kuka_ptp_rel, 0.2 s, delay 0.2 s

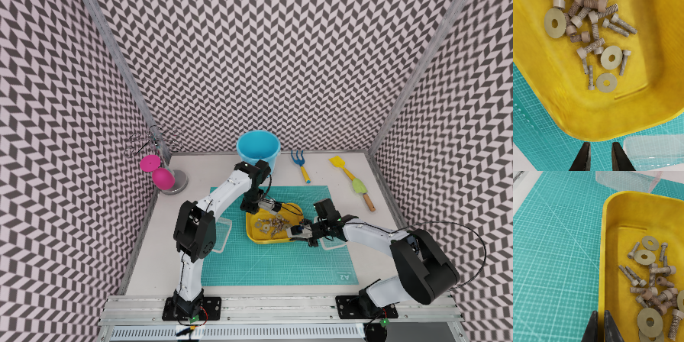R joints 25 88 39 -14 -46 -65, 225 -64 62, -2 79 -61, 98 14 15, 7. L joints -33 116 103 -77 2 75, 326 87 110, -3 -5 -100, -95 31 1, 19. Camera -87 66 882, 63 1 -78, -1 -100 -2

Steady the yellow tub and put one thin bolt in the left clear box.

R: GRIP(2.6)
L: PTP_REL {A1 -0.09, A2 0.52, A3 -3.07, A4 3.80, A5 -0.23, A6 0.25}
L: GRIP(19.7)
